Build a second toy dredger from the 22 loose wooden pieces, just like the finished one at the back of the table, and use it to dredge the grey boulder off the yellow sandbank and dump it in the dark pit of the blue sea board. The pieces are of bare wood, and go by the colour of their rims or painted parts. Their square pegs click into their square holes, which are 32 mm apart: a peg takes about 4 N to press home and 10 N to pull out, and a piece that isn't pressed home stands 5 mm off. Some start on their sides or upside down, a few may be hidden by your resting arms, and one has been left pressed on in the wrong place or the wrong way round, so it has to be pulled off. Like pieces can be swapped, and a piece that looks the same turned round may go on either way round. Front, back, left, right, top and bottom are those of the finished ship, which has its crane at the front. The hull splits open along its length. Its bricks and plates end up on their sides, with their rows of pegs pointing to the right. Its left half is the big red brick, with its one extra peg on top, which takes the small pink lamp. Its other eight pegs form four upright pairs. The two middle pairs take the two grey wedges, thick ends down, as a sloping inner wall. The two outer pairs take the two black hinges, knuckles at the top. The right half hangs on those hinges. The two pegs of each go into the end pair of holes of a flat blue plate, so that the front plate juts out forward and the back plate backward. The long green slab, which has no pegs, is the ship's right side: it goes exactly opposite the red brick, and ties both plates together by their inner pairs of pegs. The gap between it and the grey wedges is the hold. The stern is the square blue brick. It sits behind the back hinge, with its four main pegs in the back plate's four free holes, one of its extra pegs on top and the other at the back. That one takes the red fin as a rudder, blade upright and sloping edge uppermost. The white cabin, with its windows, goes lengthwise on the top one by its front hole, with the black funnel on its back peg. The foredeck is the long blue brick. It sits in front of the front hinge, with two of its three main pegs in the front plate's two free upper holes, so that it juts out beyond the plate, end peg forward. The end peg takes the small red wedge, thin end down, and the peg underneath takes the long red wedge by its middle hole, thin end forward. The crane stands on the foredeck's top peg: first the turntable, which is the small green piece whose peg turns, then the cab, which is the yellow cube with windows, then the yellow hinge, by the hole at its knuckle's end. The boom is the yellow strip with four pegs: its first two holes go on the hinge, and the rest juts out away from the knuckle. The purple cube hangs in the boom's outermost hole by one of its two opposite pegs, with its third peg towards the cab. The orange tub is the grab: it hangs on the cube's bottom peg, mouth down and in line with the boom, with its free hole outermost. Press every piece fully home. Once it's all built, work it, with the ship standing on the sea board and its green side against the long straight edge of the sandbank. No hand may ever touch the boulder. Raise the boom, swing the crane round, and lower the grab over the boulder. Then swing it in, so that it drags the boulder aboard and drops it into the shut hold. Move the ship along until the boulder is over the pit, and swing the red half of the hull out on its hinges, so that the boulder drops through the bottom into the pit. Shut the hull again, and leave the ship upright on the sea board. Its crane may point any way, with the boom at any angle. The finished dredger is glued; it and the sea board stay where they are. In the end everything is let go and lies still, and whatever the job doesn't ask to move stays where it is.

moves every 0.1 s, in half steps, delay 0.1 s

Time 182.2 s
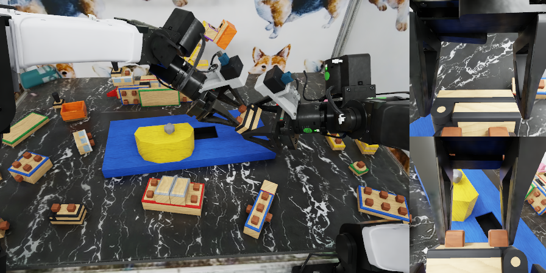C541 R523587361418539541533474591079 L519584362582554482464525410045

R499504501
R499504501
R500504503
R500504503
R500504503
R500504503
R500504503
R499504501
R499504501
R500504503
R503504503
R501504501
R500504503
R499504501
R500504503
R501504501
R501504501
R501504501
R501504501
R501504501
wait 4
R518494493
R535486484
R531484482
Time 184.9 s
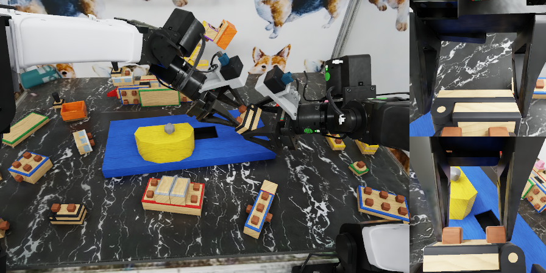C541 R526587362420541544537475590079 L519584362582554482464525410045

R525476474501492501500
R518470473501488501500
R522466474503488503500
R512468476504488504500
